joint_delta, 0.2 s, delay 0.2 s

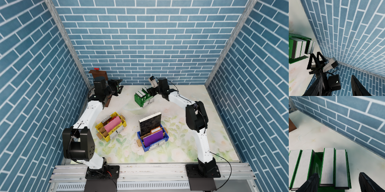R joints 25 133 109 -7 -11 -8, 578 -4 155, 68 52 -51, 62 -78 3, 61. L joints -2 91 74 -2 30 -94, 478 206 309, 81 -53 -27, 34 4 94, 46. Camera -130 60 895, 65 -1 -76, -1 -100 1

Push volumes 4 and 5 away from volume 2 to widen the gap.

R507555534484500504499
